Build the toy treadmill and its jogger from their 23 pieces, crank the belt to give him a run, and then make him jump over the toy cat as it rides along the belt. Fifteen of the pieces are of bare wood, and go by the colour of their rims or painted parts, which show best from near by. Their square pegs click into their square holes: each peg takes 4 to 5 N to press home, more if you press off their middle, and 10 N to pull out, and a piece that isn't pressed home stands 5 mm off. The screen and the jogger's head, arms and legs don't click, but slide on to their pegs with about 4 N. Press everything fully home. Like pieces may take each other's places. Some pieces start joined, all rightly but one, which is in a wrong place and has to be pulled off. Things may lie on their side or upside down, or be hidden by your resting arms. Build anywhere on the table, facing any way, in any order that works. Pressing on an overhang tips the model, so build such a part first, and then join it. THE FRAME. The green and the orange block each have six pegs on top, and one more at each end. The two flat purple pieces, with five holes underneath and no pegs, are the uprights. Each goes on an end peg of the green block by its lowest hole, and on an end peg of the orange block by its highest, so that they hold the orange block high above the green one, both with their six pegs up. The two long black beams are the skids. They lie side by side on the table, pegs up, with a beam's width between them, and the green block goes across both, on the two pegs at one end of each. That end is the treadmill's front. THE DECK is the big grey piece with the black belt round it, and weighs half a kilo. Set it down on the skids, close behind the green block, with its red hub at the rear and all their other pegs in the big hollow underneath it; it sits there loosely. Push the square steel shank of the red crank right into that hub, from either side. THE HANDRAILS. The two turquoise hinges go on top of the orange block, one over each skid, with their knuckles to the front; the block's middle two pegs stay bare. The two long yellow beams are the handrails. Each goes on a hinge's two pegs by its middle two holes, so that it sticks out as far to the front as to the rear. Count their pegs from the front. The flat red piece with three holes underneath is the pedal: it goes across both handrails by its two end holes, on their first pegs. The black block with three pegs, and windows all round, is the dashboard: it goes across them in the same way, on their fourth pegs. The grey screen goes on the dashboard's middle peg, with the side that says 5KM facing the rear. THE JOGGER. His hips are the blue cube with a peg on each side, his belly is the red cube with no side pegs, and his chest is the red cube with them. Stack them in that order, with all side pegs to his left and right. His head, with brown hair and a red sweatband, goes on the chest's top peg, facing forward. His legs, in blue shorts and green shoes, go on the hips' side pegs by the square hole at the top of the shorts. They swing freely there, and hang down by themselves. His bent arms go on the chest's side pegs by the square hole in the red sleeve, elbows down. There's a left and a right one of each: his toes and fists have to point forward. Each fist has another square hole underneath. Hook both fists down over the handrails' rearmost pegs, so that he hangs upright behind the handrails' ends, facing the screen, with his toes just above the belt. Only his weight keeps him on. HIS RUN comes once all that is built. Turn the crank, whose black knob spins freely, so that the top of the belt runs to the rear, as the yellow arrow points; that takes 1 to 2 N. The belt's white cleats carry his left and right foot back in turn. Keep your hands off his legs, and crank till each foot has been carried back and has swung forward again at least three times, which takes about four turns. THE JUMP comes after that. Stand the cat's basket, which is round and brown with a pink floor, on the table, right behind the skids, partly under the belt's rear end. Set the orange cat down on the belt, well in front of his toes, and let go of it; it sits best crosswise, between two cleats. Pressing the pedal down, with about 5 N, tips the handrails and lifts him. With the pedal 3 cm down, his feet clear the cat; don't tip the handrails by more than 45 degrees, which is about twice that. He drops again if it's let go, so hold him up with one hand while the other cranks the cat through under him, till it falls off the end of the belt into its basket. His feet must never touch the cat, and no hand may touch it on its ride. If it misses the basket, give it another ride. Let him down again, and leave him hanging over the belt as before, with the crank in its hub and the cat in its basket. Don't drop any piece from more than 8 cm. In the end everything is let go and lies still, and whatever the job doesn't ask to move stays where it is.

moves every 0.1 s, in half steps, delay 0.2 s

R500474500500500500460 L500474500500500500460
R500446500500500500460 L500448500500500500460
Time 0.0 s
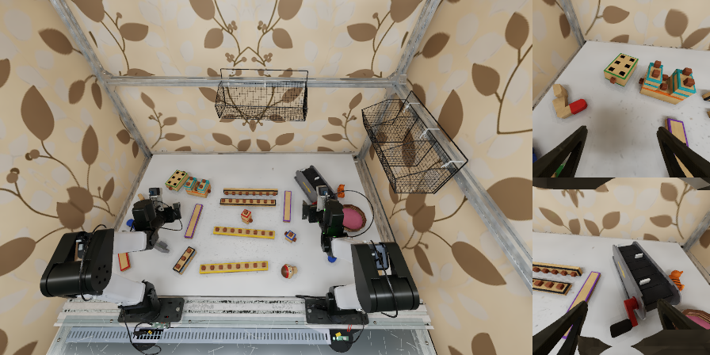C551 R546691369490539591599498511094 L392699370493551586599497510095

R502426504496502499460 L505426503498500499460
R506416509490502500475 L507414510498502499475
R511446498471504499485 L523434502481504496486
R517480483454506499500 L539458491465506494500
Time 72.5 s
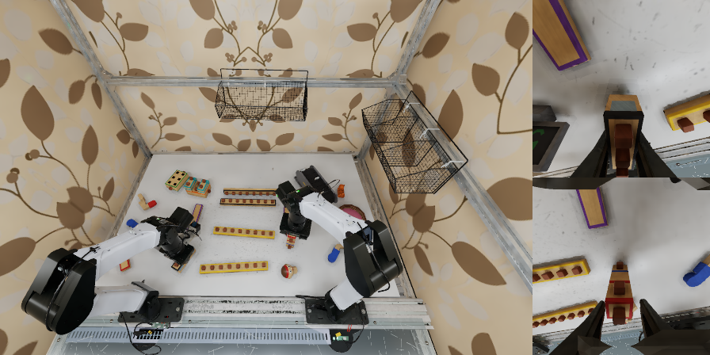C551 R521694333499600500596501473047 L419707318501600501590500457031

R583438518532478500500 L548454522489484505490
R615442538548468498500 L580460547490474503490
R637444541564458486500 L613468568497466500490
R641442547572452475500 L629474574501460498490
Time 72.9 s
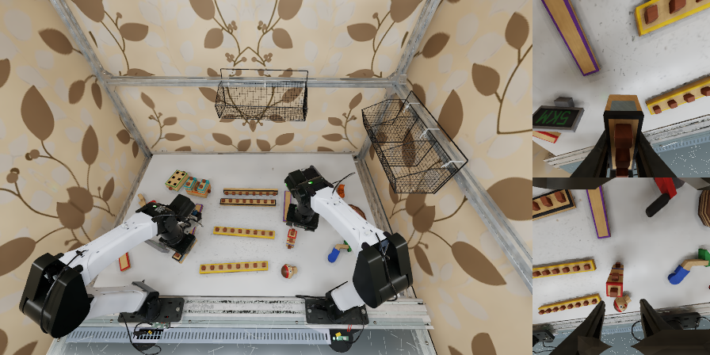C551 R531682336495599511597507478047 L427695323500600500591500459031

R591456541555460475500 L636490560501456498490
R543466536536470481500 L640502551500454500490
R508478530519478487500 L639518535500456500490
R502486521513488492500 L636528526500456500490
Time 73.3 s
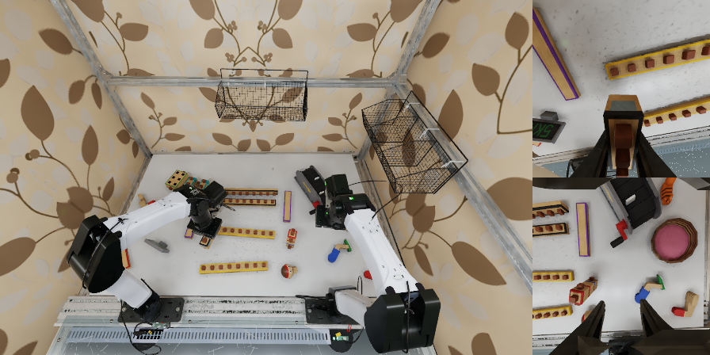C551 R549676339499594535600503494047 L450694334501600501596500473031

R501488516511494495500 L590546515500466500490
R502490514510498497500 L549558510501474498490
R501490513508500499500 L514540508501482498490
R501490513508500499500 L503522510501488498490
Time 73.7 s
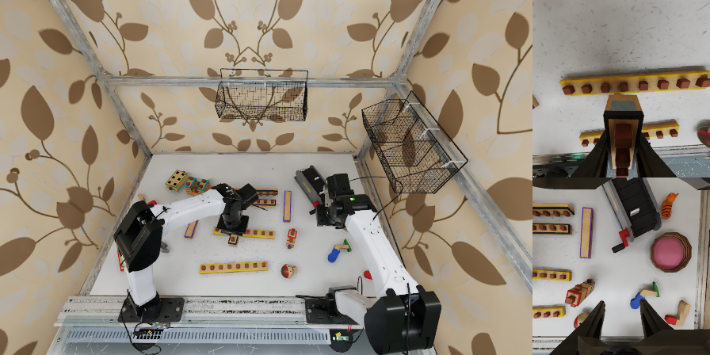C551 R549676340499593537600501499047 L468701336500600500599500486031

R502490511508500499500 L505508511501492498490
R502490511508500499500 L503506507
R502490511508500499500 L499506504
R502488511508502499500 L499506504
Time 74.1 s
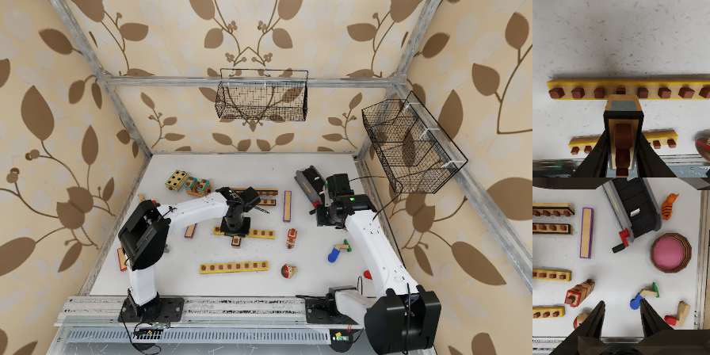C551 R549676340499593537600501500047 L469703337501600501600499490031

R502488511508502499500 L498506503
R502488511508502499500 L498506503
R502488511508502499500 L498506503
R502488511508502499500 L498506503
R500488510508502499500 L498506503
R500490507506500499500 L498504503
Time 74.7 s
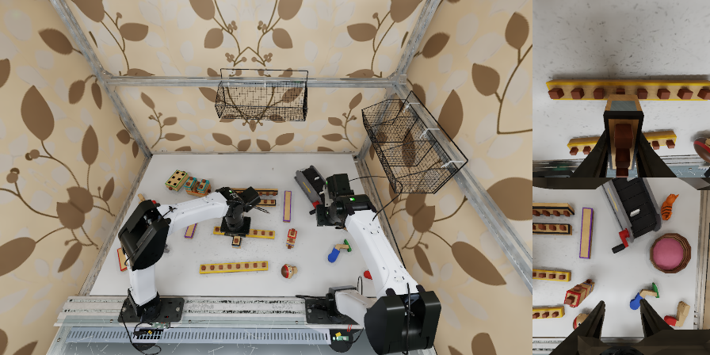C551 R549676340500593538600500500047 L469703337501600501600499491031

R499492504 L498502503
R498492503 L499498504
R498492503 L500498503
R498492503
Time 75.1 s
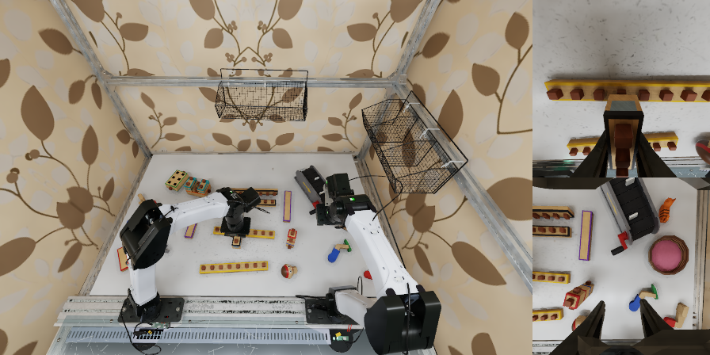C551 R549676341500592539600500500047 L469704337500600500600500492031

R498492503
R498492503 L500498503
R498492503 L500498503
R498492503
R500492503
R500492503
R500492503
R500494503
R500494503
R500494503
R500494503
R500494503
R500494503
R500494503
R500494503
R500494503
R500494503
R502494501
R500496500
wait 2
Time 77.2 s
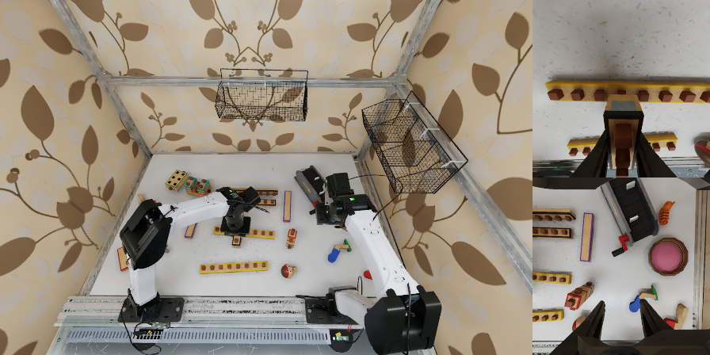C551 R549675342500592540600500500047 L469704337500600500600500492031

hold
L500506500
L497512500
L497516500
L498522503
L497522500
L495520497
L495516494
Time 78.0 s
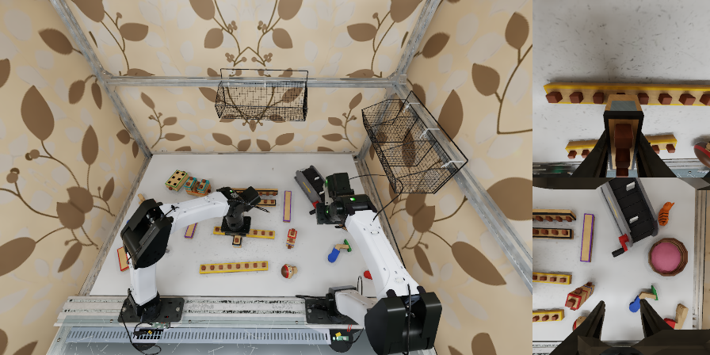C551 R549675342500592540600500500047 L469705338501600501600499492031

L495512494
L495510494
L493510493
L493510493
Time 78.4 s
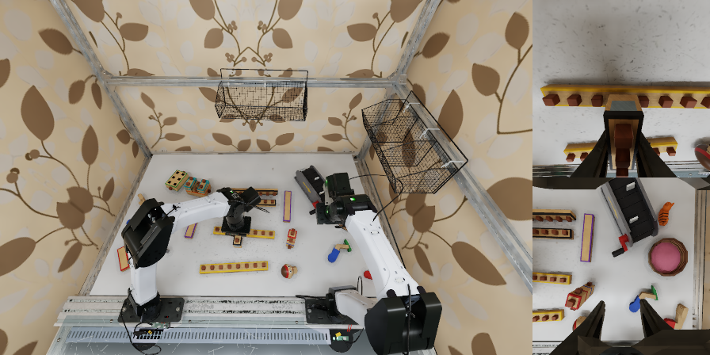C551 R549675342500592540600500500047 L469706338501600501600499493031

L493510493
L493510493
L493510493
L495508494
L498504499
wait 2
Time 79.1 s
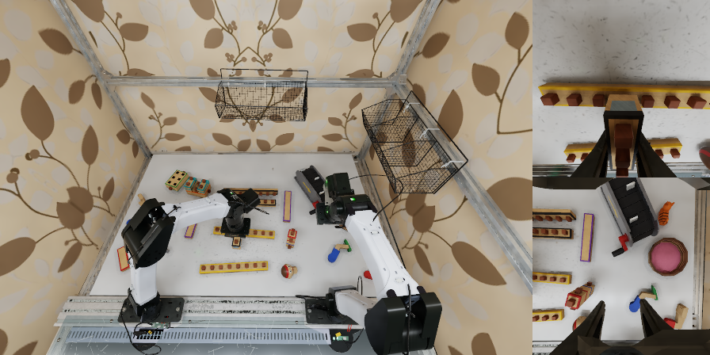C551 R549675341500592540600500500047 L468707338500600500600500493031

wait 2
L498502499
L500504500
L500504500
hold
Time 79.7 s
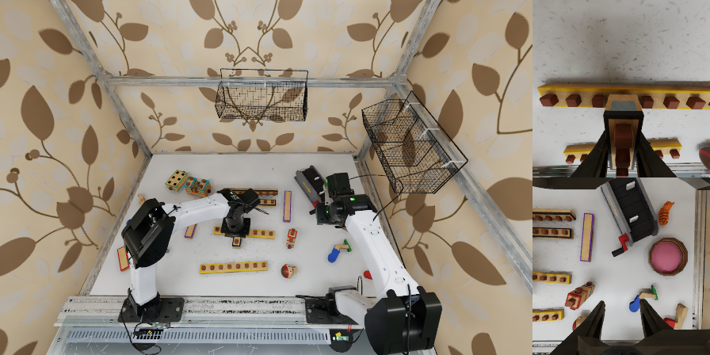C551 R549675341500592540600500500048 L468707338500600500600500493031

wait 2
L498504499
L498508499
L498506499
L500504500
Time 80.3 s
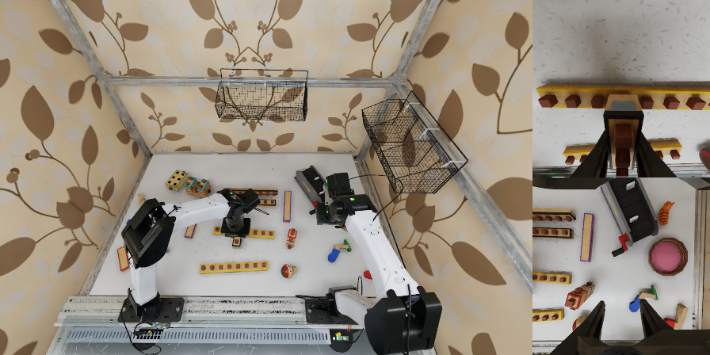C551 R549675341500592540600500500048 L469707338501600500600499492031

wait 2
L500504500
L500506500
L500506500
L500504500
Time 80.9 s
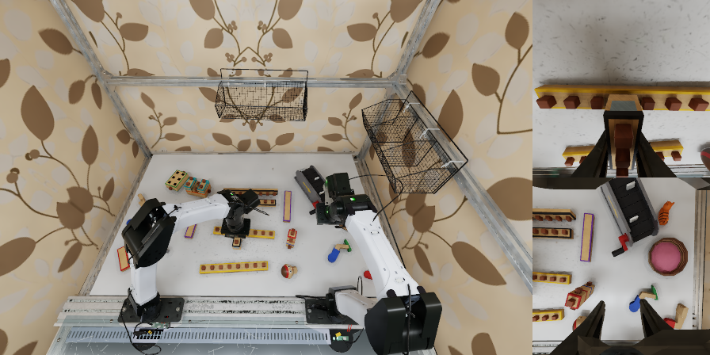C551 R549675341500592540600500500048 L469708338501600500600499492031

hold
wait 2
L495512494497502500490
L489522487493502503490
L484530481491500506490
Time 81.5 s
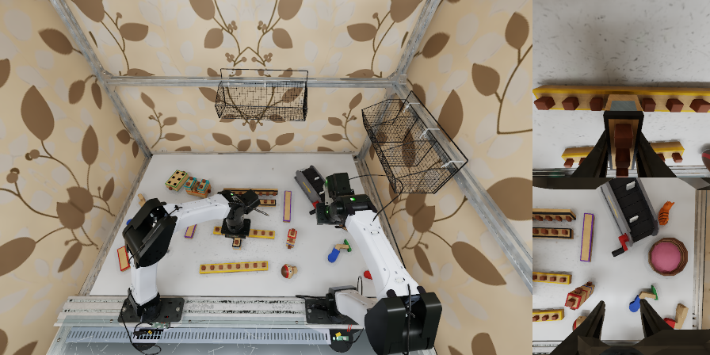C551 R549675341500592540600500500048 L468709338500600500600500492031

L479536475487500511490
L473542469484500513490
L468548465481500516490
L468548465481500516490
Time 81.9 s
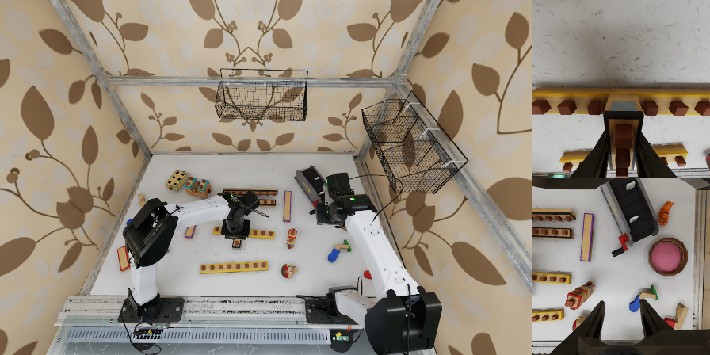C551 R549675341500592540600500500048 L468710337501600500600499491031

L468546465481500516490
L468546465481500516490
L468546465481500516490
L477534474487500511490
L484522484493500507490
L492510494497500505490
L500498503500500500490
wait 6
L500474503
L500450503
L500440490501498498490
L496440478503496500490
L482438433503488500490
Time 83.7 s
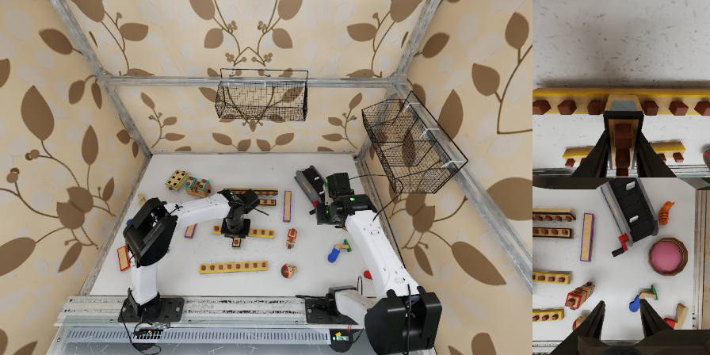C551 R549675341500592540600500500048 L468708338501600499600499492031

L470426398504480498490
L463436383504478498490
L464452396504476498490
L474498440504478498490
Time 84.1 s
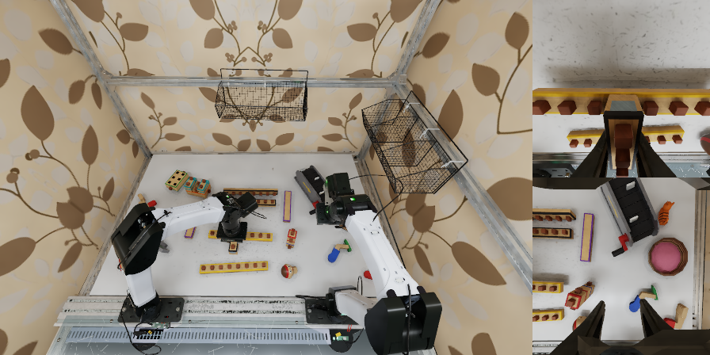C551 R549675341500592540600500500048 L465701326500600498600500496031

L483534468503484500490
L497532490504488498490
L509512501507494493490
L514498505507496493490
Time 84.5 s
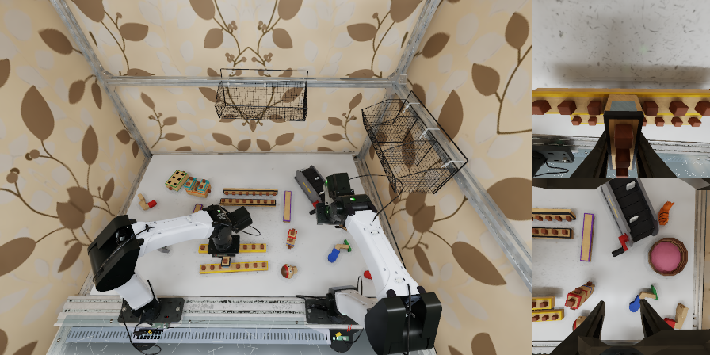C551 R549675341500592540600500500048 L460704317498600497600502503031

L509496504506496495490
L504496501505496496490
L503496500
L502496497
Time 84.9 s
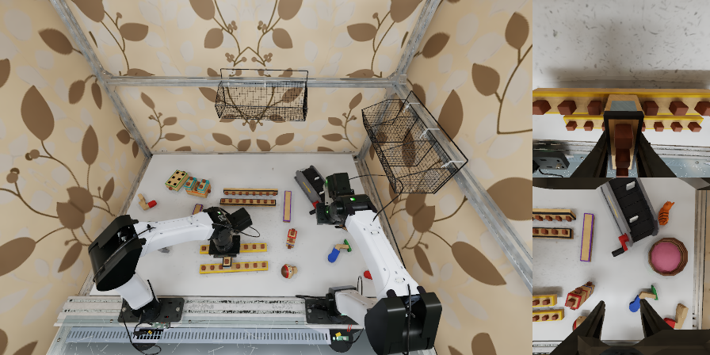C551 R549675341500592540600500500048 L461704318500600499600500504031

L501496496
L501496496
L501494496
L502494497
L501494498
L500494497
L501494496
L502494497
L502494497
L501494498
L502494497
L502494497
L502494497
L501494498
L501494498
L501494498
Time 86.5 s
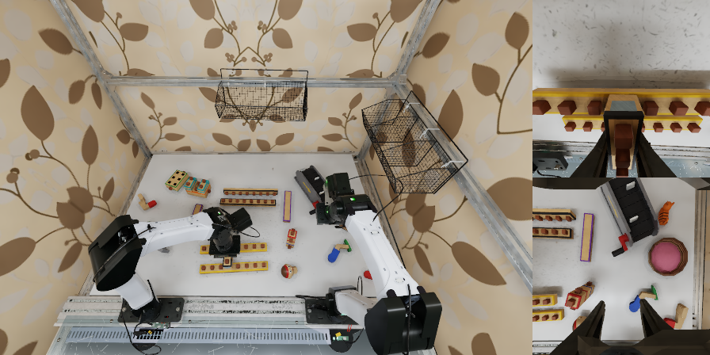C551 R549675341500592540600500500048 L461704318500600499600500505031

L501494498
L501494498
L501492498
L502490501
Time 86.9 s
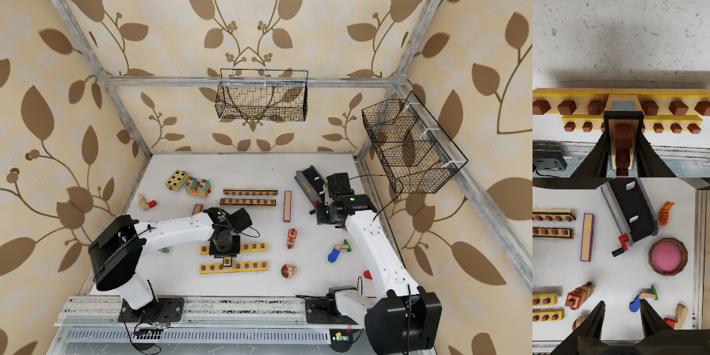C551 R549675341500592540600500500048 L461705318500600499600500505031

L500490503
L500492503
L500492503
L500492503
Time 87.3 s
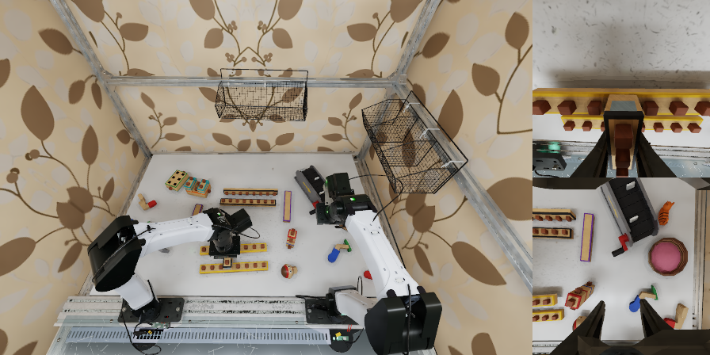C551 R549675341500592540600500500048 L461705318500600499600500506031

L500498503
L500504503
L502510501
L503512502
L505512503
L504508505
L502506504
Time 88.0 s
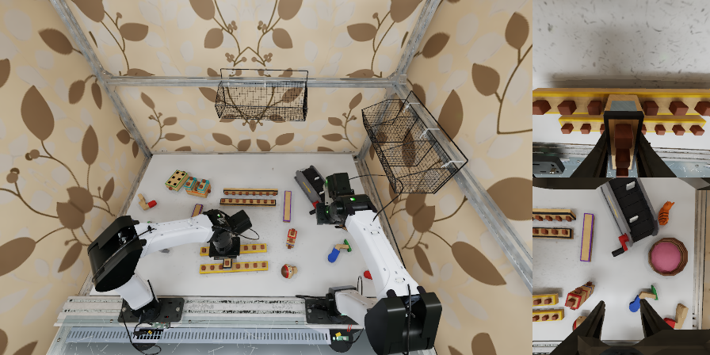C551 R549675341500592540600500500048 L461706317501600499600499506031

L500504503
L499504502
L499504502
L499504502
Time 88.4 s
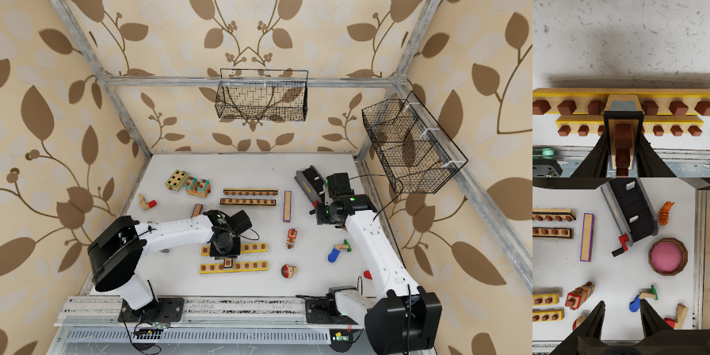C551 R549675341500592540600500500048 L462706318502600500600498506031

L499504502
L499504502
L499504502
L499504502
L499504502
L500504500
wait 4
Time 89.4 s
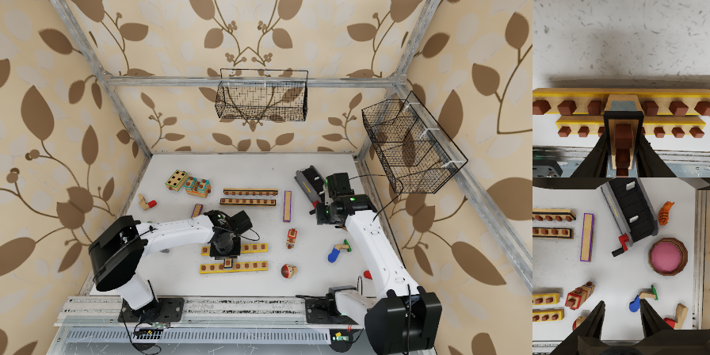C551 R549675341500592540600500500048 L462707318501600500600499506031

L500504500
L500506500
L500504500
L498504499
L497502498
L497502498
hold
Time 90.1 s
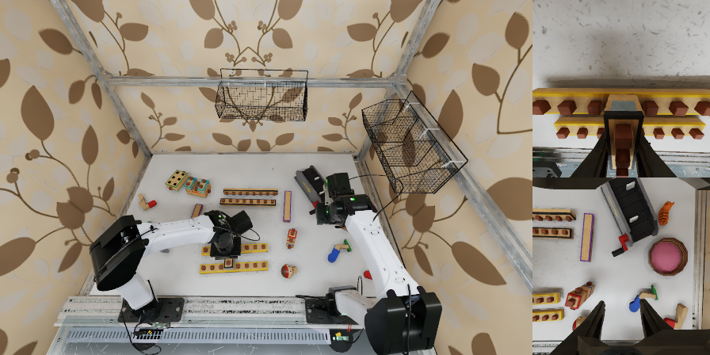C551 R549675341500592540600500500048 L462707318501600500600499506031

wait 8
L500502500
L500504500
L500504500
hold
hold
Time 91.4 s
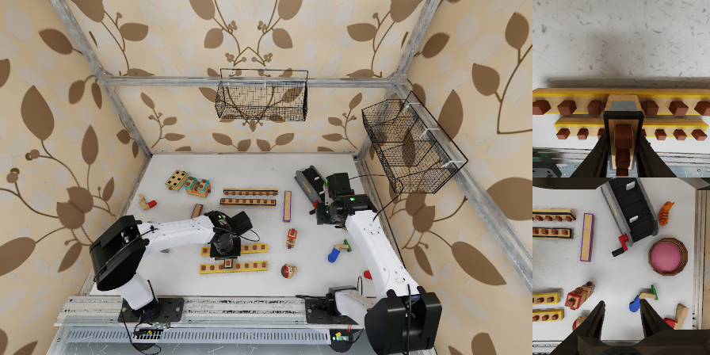C551 R549675341500592540600500500048 L461708318501600501600499506031

hold
L500504500
L500506500
L500506500
L500504500
hold
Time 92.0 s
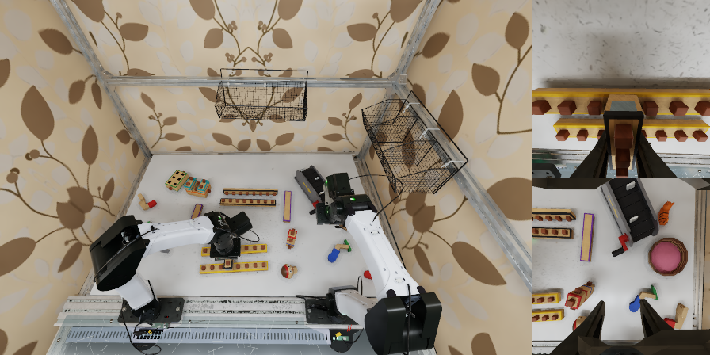C551 R549675341500592540600500500048 L461708318501600501600499506031

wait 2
L494512498499500504490
L488520496498500506490
L483526496499500509490
L479532492496500512490
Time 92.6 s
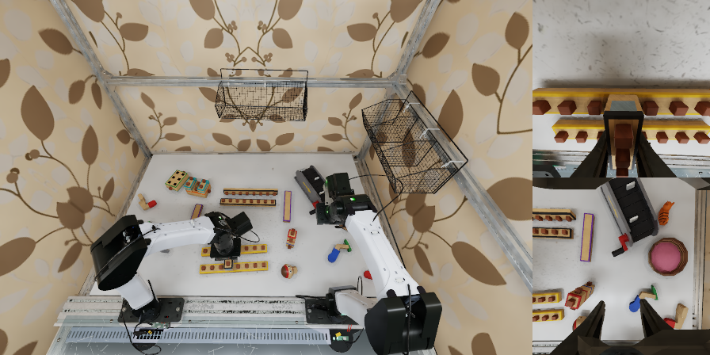C551 R549675341500592540600500500048 L461709318501600501600499506031

L473538490497500515490
L468542490496502517490
L468542490496502517490
L468542490496502517490
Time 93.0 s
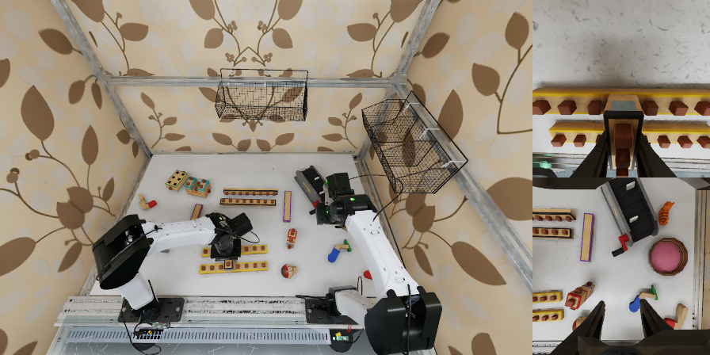C551 R549675341500592540600500500048 L461710318501600501600499506031

L467542488494500518490
L467542488494500518490
L464542474487500518490
L460544459480500518490
L462544461480500518490
L462544463480500518490
L462544463480500518490
L461544462482500519490
L471532472485500514490
L481520482491500509490
L491508491497500505490
L502498501500500500490
L502498501500500500518
L500498500500500500518
L502498501500500500515
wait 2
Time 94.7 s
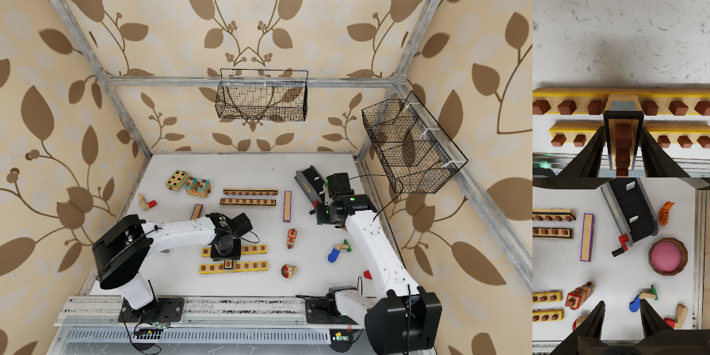C551 R549675341500592540600500500048 L461710318501600501600499506047

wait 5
L500472500
L502444501
L499418502
L493400503
L462414522501496498500
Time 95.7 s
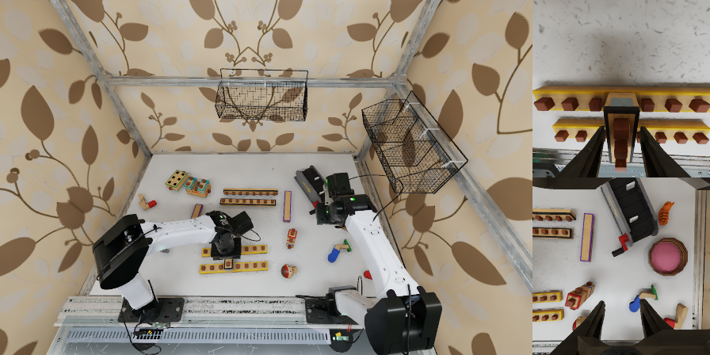C551 R549675341500592540600500500048 L463706319500600500600500506048

L434438541501490498500
L392462565502484501500
L373470579503482500500
L357474573506484499500
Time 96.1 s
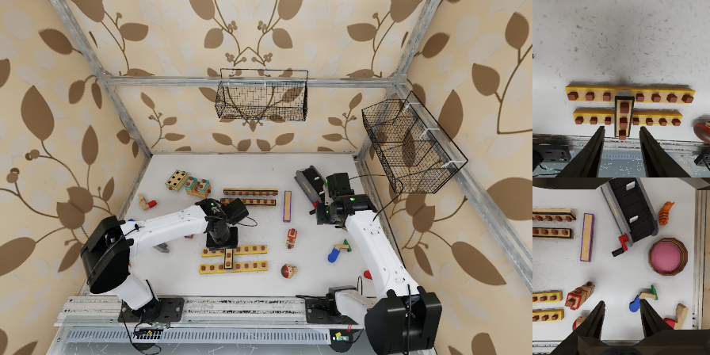C551 R549675341500592540600500500048 L456695326502600502599497513048

L350478563507486500500
L345482545509490501500
L344484536510490503500
L340486518510490503510
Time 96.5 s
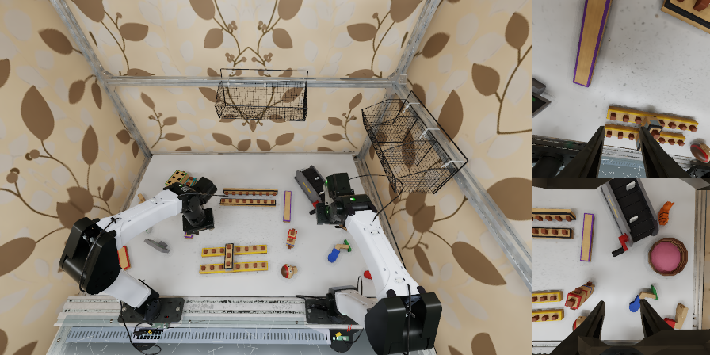C551 R549675341500592540600500500048 L432692340502600506595496530048

L341488510512490504510
L341492492511492505505
L344494482513494506500
L349498464511496508500
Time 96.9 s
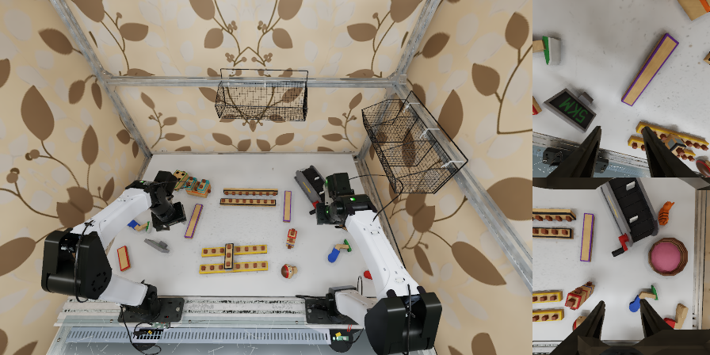C551 R549675341500592540600500500048 L404691342500600508590497543057

L354502450511498508500
L364510433511504508500
L374518422510506507500
L393528412510510507500
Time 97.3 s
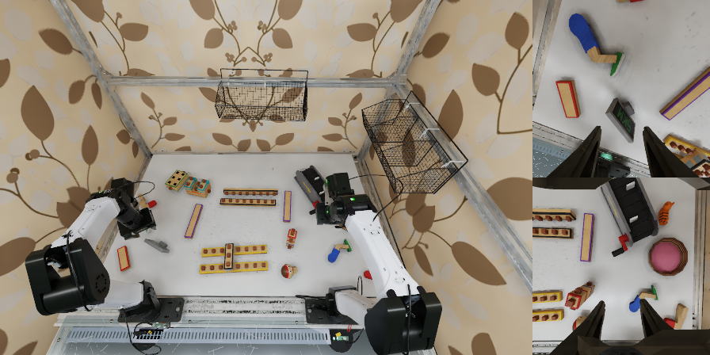C551 R549675341500592540600500500048 L378693333495599510584499554057

L406534411511514508500
L439548447511518508500
L465558487511520508500
L484540518513520506500
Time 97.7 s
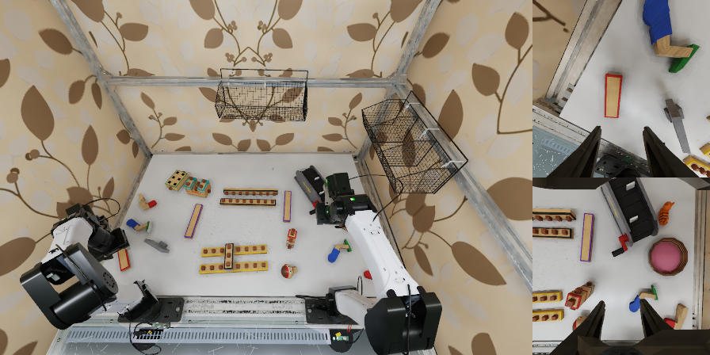C551 R549675341500592540600500500048 L361700315494599508581500559057

L487522522513514506500
L488502523513508506500
L493498517511506505500
L499500512509504501500
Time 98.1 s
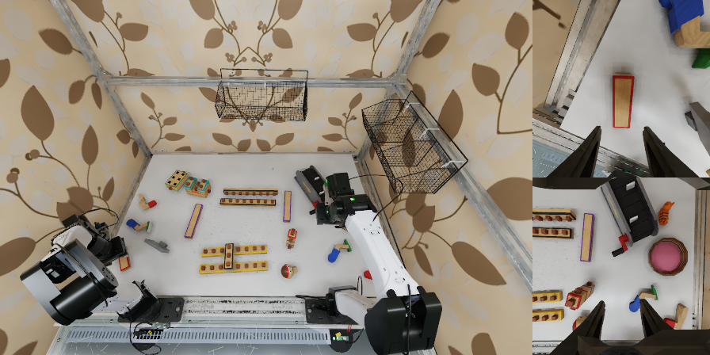C551 R549675341500592540600500500048 L360705316493599511585501553057

L500500510507504500500
L501500508507504500500
L501500508507504500500
L501500508507504500500
L501500508507504500500
L501500508507504500500
L500500507507502500500
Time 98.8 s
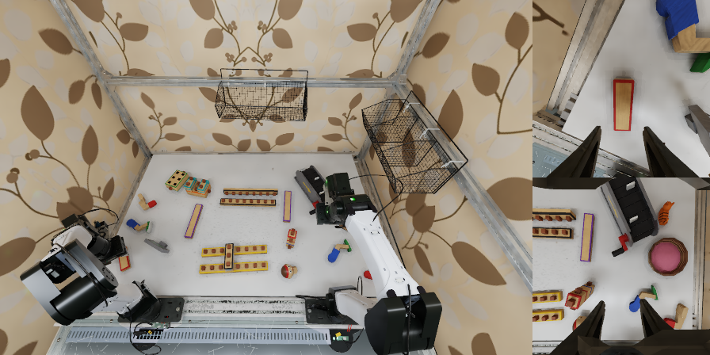C551 R549675341500592540600500500048 L359705317492599512586501552057

L499498504
L498498503
L499496502
hold
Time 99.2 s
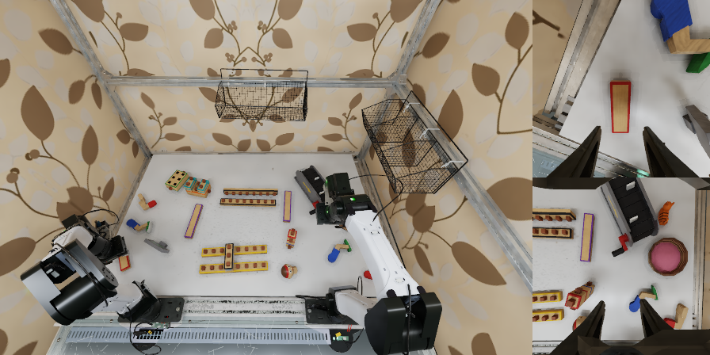C551 R549675341500592540600500500048 L360705317493599514586499551057

hold
L498496499
L497496500
L497496500
L497496500
hold
L497496500
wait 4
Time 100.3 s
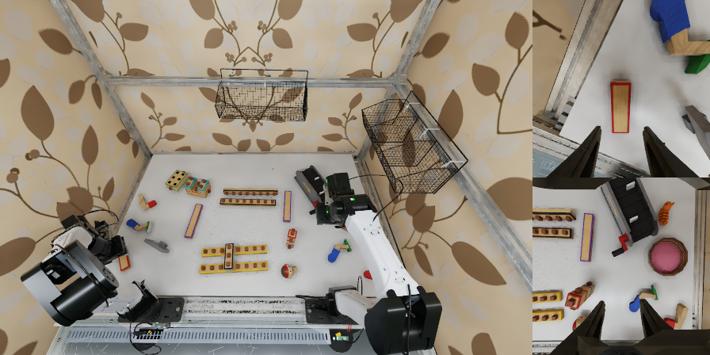C551 R549675341500592540600500500048 L359705317492599515586499551057

hold
L496518502
L494530505
L494536505499500502500
L494538505
L494534505
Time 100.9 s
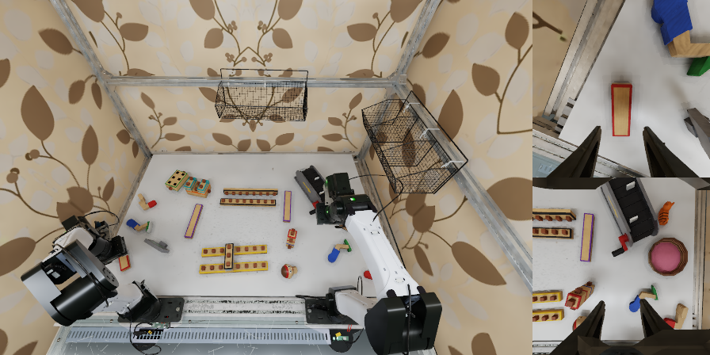C551 R549675341500592540600500500048 L359707318492598515586499551057

L494530505
L497528505
L497526505
L498526503
